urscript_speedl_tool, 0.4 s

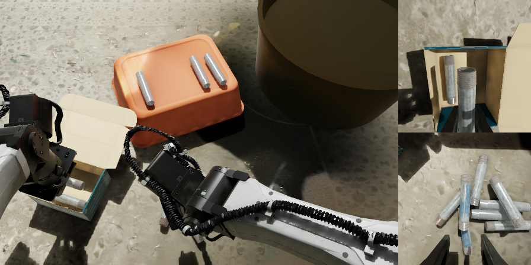R -19 624 211, -16 92 35, 92 0 40, 38. L -285 622 257, -14 97 21, 30 -16 94, 19. Camera 720, 1 86 51, 100 -1 0

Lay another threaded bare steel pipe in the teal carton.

speedl(in_tool([-0.011, 0.001, 0.027, 0.00, 0.00, 0.00]), a=5) # right
rq_move(149) # right
speedl(in_tool([-0.003, 0.002, 0.029, -0.01, 0.00, -0.01]), a=5) # left
rq_move(255) # left
